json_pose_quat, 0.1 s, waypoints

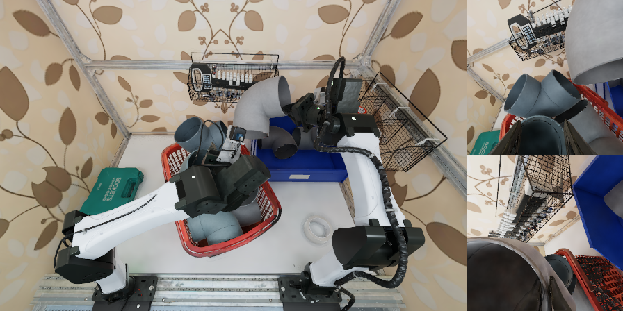R 457 -229 410, 75 55 -38, -12 -45 -88, 8. L 298 -16 396, 96 16 -22, 6 -91 -40, 45. Camera -54 -59 799, 63 1 -78, 0 -100 -1
{"right": {"position": [0.457, -0.229, 0.410], "rotation": [0.453, -0.789, 0.262, -0.322], "gripper": 0.008}, "left": {"position": [0.298, -0.016, 0.396], "rotation": [0.180, -0.774, 0.102, -0.598], "gripper": 0.045}}

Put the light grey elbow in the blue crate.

{"right": {"position": [0.447, -0.249, 0.400], "rotation": [0.401, -0.816, 0.237, -0.342], "gripper": 0.000}, "left": {"rotation": [0.180, -0.778, 0.106, -0.593]}}
